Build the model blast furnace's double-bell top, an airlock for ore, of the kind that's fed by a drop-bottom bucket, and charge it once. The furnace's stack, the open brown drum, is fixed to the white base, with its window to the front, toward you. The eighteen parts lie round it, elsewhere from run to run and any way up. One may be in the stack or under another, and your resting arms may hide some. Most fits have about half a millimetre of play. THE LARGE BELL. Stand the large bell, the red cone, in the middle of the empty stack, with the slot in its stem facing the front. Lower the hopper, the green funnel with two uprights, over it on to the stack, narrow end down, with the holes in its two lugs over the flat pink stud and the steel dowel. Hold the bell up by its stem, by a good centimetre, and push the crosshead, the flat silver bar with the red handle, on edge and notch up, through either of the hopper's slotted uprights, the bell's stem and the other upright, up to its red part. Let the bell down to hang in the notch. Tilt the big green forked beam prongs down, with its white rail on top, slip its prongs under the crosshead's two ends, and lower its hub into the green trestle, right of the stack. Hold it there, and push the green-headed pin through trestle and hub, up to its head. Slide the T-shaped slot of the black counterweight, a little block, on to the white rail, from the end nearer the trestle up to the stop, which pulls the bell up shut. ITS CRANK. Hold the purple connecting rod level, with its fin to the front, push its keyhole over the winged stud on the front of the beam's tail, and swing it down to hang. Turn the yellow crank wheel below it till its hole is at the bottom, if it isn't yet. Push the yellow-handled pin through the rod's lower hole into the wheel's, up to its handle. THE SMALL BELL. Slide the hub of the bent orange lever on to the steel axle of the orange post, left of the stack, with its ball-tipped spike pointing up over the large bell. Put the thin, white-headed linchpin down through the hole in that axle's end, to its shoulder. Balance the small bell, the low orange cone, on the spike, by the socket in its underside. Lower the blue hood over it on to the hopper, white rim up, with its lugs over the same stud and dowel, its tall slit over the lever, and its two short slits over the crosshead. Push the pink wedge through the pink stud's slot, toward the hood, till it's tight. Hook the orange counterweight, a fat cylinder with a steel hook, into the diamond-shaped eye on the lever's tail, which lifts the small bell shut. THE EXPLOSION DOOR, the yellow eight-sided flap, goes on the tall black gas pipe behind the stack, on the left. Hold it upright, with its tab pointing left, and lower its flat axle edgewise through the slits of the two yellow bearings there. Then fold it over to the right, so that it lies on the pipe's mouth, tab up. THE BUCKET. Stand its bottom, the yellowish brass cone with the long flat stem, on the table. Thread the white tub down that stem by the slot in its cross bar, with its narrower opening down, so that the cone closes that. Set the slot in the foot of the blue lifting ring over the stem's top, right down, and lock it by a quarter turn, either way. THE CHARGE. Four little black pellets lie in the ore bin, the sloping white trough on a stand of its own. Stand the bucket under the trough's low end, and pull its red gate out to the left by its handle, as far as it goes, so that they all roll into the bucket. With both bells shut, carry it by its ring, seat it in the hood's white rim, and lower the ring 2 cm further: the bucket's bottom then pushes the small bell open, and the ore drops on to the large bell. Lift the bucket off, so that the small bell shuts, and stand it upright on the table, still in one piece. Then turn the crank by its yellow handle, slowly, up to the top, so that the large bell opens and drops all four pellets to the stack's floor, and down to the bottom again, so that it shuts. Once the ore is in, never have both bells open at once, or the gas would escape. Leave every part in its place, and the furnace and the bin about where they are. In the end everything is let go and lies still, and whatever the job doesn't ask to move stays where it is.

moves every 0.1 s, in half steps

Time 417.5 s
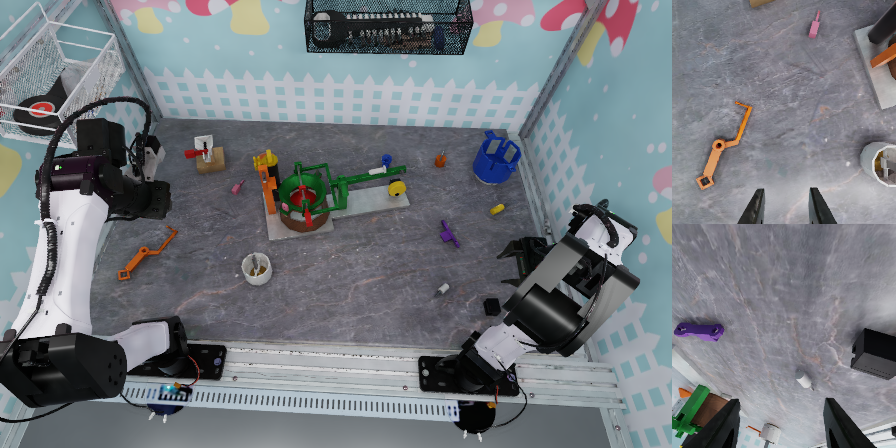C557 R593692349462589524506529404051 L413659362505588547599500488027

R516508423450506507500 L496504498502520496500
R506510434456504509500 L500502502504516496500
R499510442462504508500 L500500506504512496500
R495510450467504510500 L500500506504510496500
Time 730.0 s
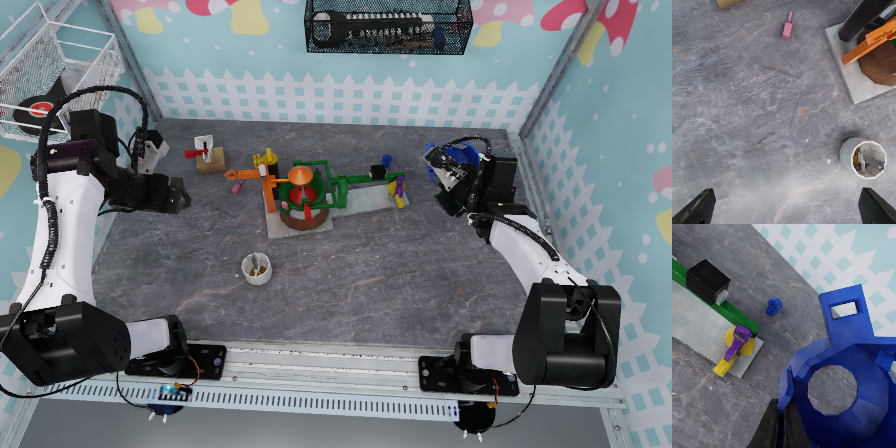C557 R554671389467547582571455554005 L417659367521588542597485481085

R423416458561452478495 L588452539487494447500
R425416456561452478495 L590454535483492447500
R423418454561452478495 L590456531479492447500
R425418452559452481495 L592456529477492447500
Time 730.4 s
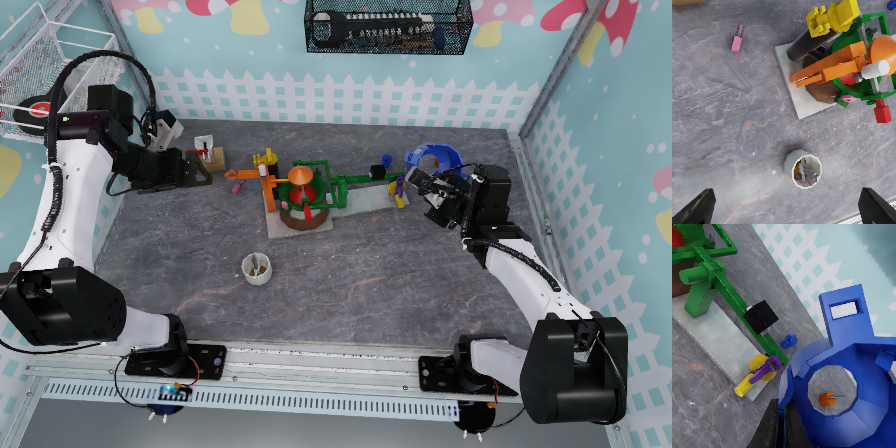C557 R543668381453536580553439559005 L429654373541584536591461486085

R425420448559452481495 L592458525473494447505
R425422446559452481495 L591458523471494450505
R425426444559454481495 L591458519467494450505
R425428442559454483495 L591458517465494452500
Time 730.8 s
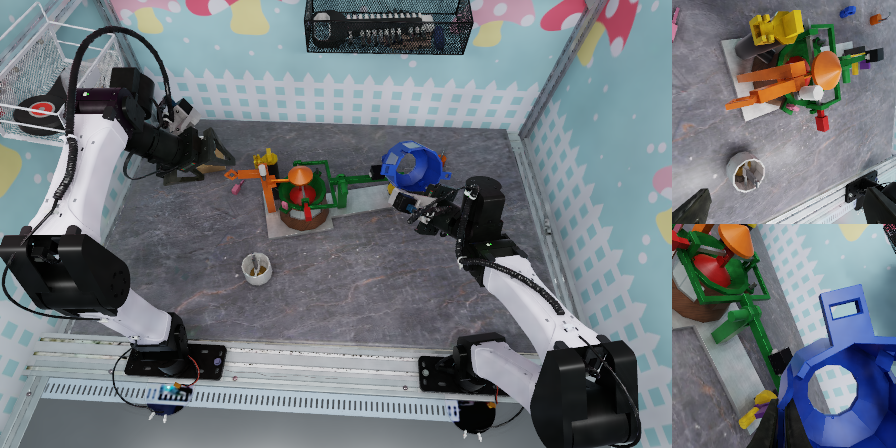C557 R533665373438527573535425557005 L442650378559577525580440496090

R426430440559454483495 L589458513461496454500
R430430440559454485495 L589458511459496454500
R432430440559456485495 L587460509457496456500
R434434440557458485495 L586462505456498458500
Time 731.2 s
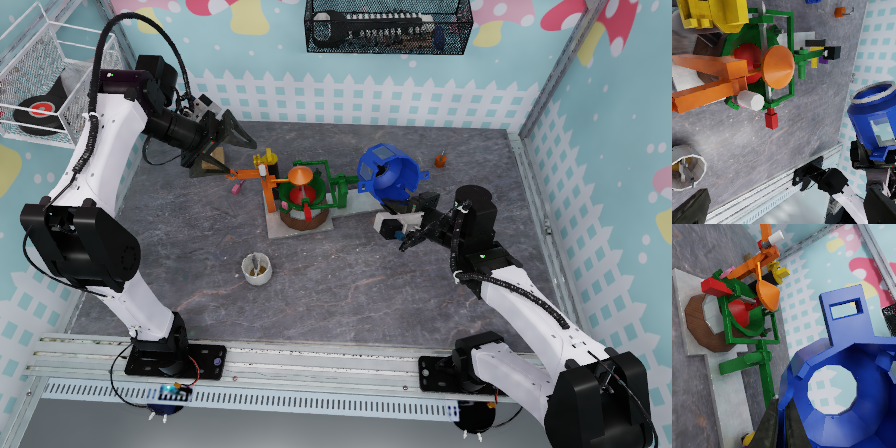C557 R522662364424520562516414548005 L455646381572568513567426510091

R435438446553460487495 L586460503454498461500
R437442452551464489495 L584462501452500463500
R440446467546470491495 L582464499450500465500
R443448481542476496495 L578466498452500467500
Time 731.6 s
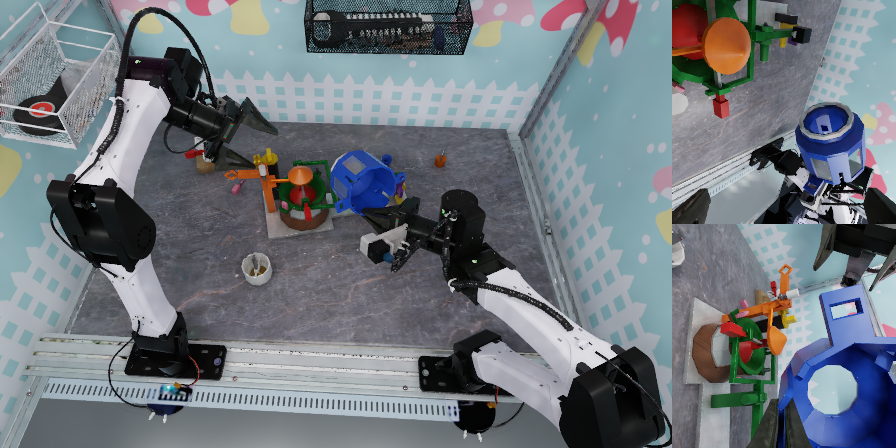C557 R513661357415518549501407537005 L467643383582557500555420526091

R462450494534486498495 L558472493462500474500
R466444508530492502495 L552476491469500478500
R469436518530498506495 L546478491473500482500
R467434522529498508495 L548482493477502483500
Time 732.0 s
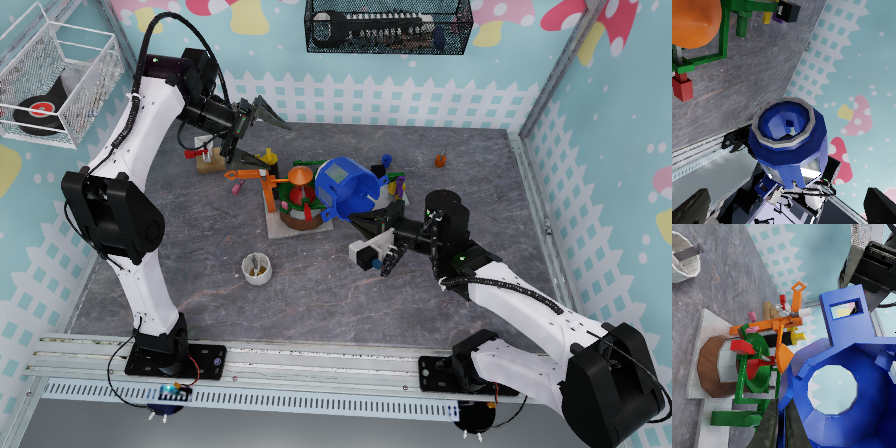C557 R507664356413521544495406535005 L474641383587549493547421539091

R475430519529500508495 L538486498483502487500
R481426519529502510495 L534488500487502489500
R483424517529500510495 L530488500491500490500
R481426517529500510495 L530490500493502490500
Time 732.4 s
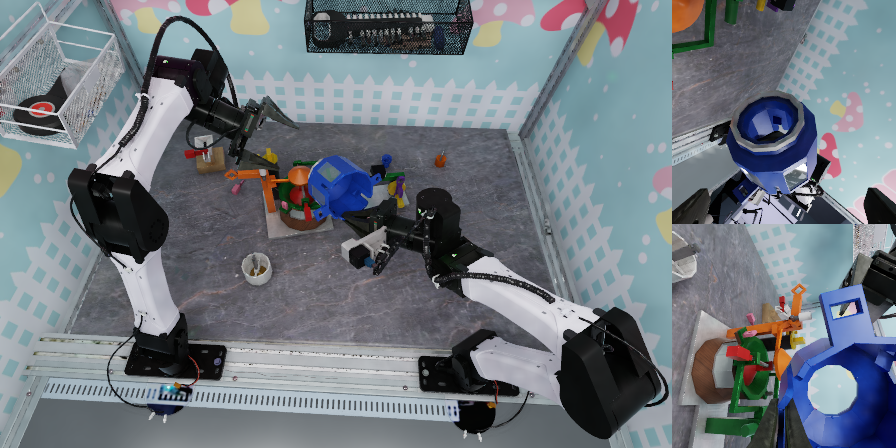C557 R504664358413521545495406533005 L477641382588546491545422543091

R481430517527500510495 L530492498494502492500
R483430515527500510495 L526496497492502492500
R485428515525500511495 L524498497492502494500
R487426515525500511495 L524500497492502494500
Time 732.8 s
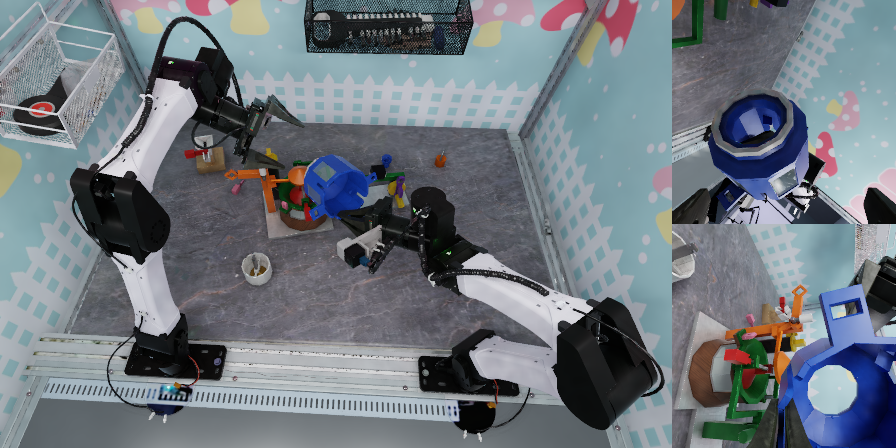C557 R502665359413521544494406533005 L480640383589544490544422544091

R489426513525500513495 L520500497492502494500
R491428511525500513495 L516502495494502494500
R493432510525500511495 L512500495494502494500
R494432508523500511495 L512500495496502496500
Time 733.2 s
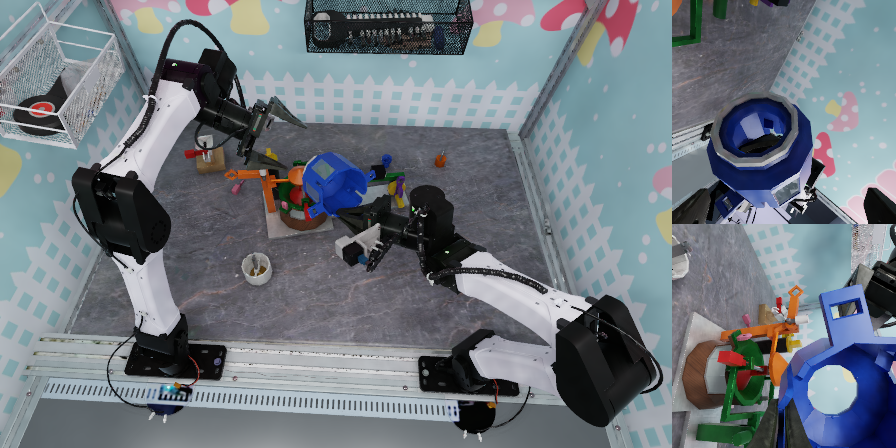C557 R502664359413520545495405532005 L481641383589544490543422545091

R494434508523500511495 L510494495498502496500
R494434508523500511495 L510494493498504496500
R494434508523500511495 L510494493496504496500
R494434508523500511495 L510494493496504496500
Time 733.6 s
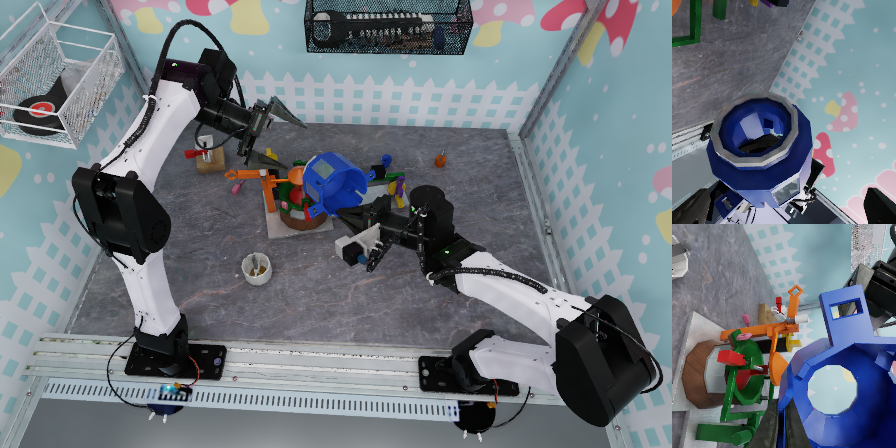C557 R502664359413520545495405531005 L481641383589544490543422546091

R494434508523500511495 L510494493498504496500
R494440506521498509495 L510494493498504496500
R496454502514498507495 L510494495498504494500
R500474500508500504495 L510494495498504494500
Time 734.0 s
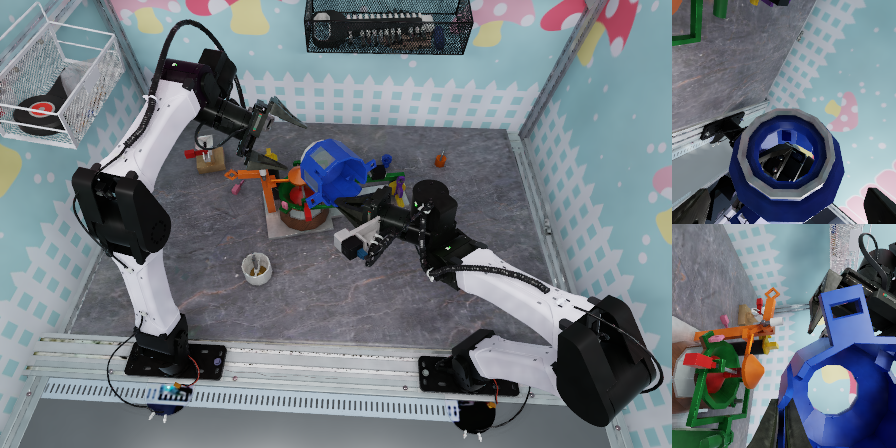C557 R501657361412513546498403524005 L481641383589544490543422546091

R502490496 L512494495498504496500
R502492496 L510494495
R502492496 L510494495
R502492498 L510494495
R502492498 L510494495
R502492498 L510494495
R502492498 L510494495
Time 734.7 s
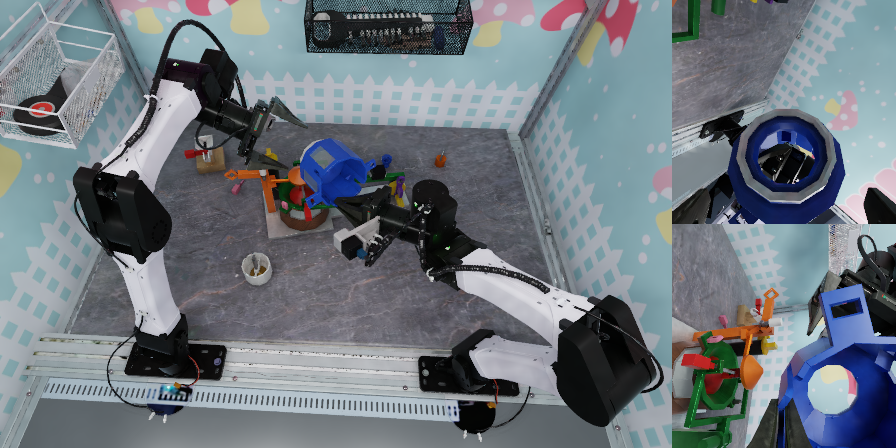C557 R501657361412513546498403523005 L481641382590543489543423546091

R504492498 L508496496
R502492498 L504496498
R502494498
R502494498
R502496498
R502494498
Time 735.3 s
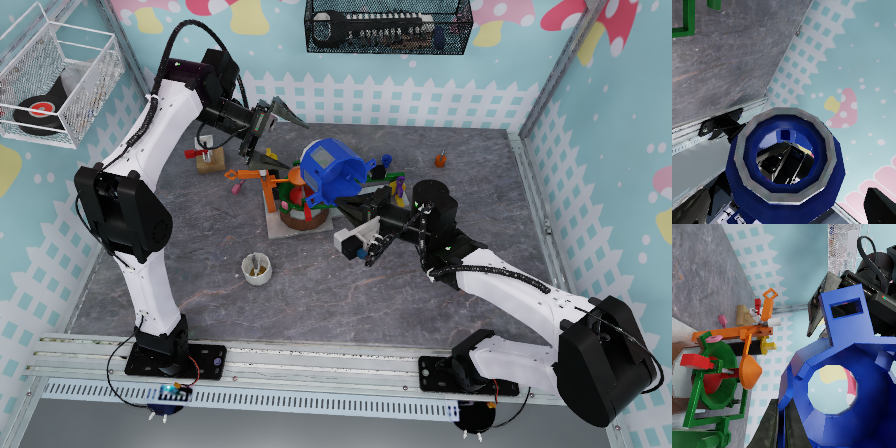C557 R501656361412512546499403523005 L482640382590542488543422546091

R502496498
R502496498
R502496498
R502496498
R502496498
R502496498
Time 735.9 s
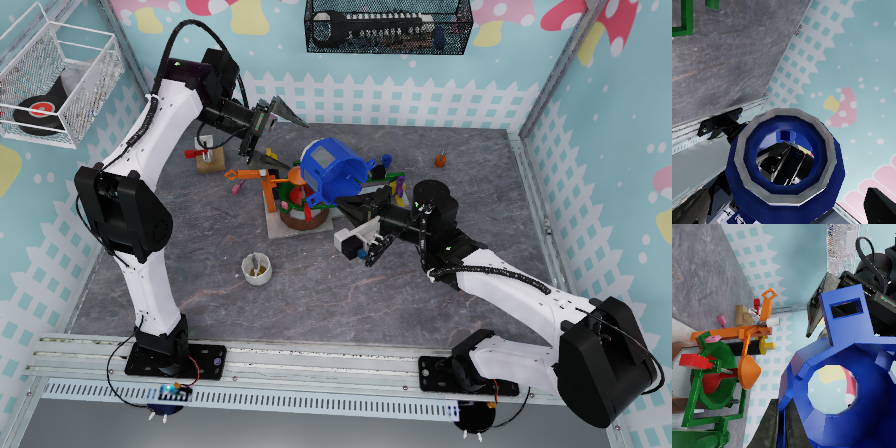C557 R501656361412512546499403523005 L482640382590542488543422546091

hold
hold
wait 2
L520506495502502496500
L535512490504504494500
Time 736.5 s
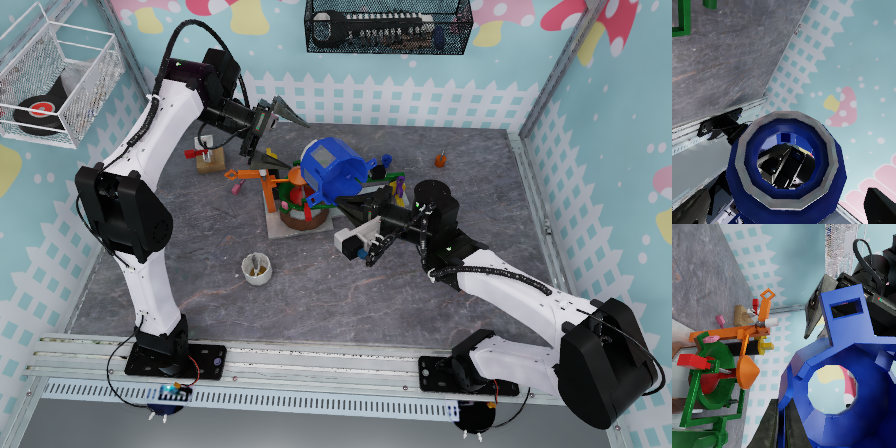C557 R501655361412511546499402522005 L484641382590542487543422545091

L541514488502504494500
L535506488504500494500
L526490493508498494500
L520488493508496496500
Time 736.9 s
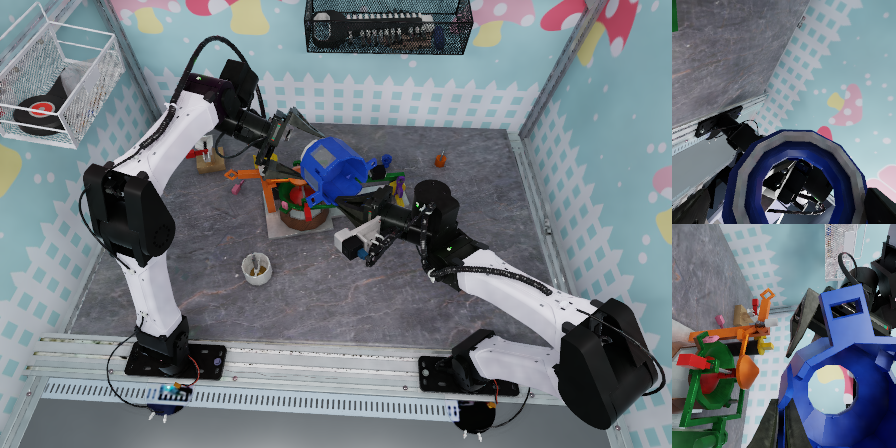C557 R501655361412511547499402522005 L490645381590540484543422546091

L516486493508498496500
L516490491506498498500
L514492493504496498500
L512494493504496500500
